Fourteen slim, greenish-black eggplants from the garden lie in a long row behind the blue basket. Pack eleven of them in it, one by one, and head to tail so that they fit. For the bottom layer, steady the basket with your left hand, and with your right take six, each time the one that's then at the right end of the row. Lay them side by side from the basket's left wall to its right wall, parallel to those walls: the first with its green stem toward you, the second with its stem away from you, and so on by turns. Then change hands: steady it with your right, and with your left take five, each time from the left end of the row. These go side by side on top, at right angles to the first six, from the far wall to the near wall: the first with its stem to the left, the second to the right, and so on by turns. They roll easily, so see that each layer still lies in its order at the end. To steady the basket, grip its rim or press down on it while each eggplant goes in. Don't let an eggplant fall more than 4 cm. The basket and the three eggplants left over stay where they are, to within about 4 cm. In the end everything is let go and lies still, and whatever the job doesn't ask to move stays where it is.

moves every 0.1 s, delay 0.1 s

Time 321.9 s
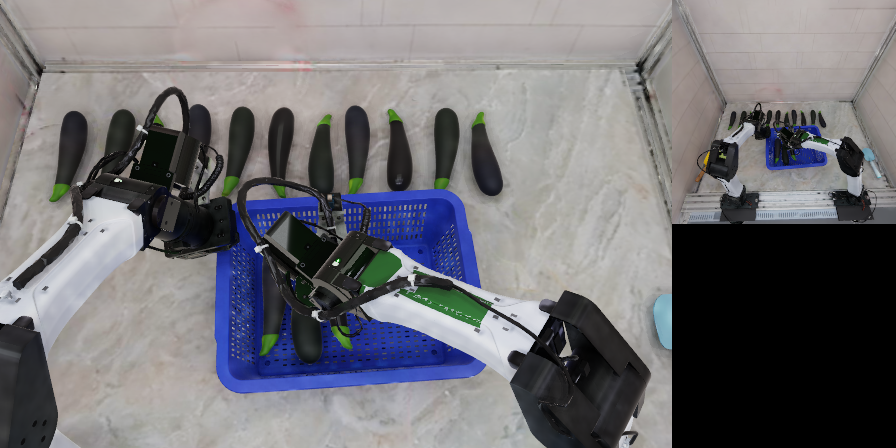C564 R499702327497591541400500493039 L462698339534591524407537494013

R499498501
hold
hold
hold
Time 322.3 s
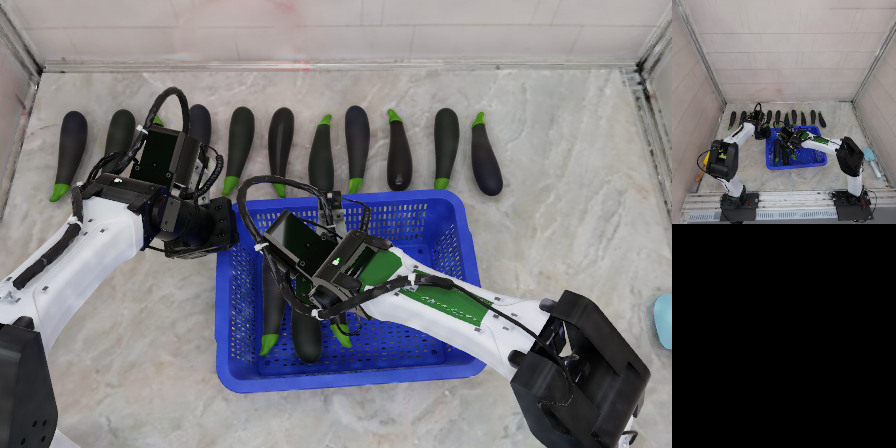C564 R499702328496591541400499493039 L462698339534591524407537494013

R499508499
R498516499
R498528499
R499539497
R501539496
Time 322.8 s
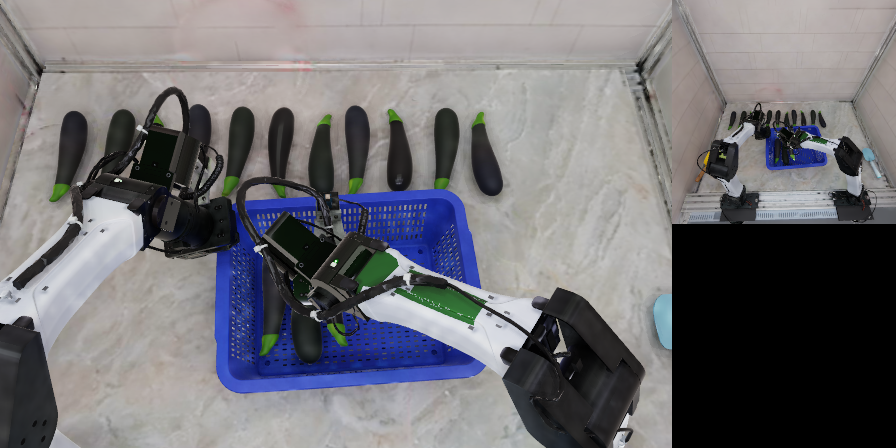C564 R498705328495591542400498493039 L462698339534591524407537494013

R500531497
R499517499
R500509499
R502506498
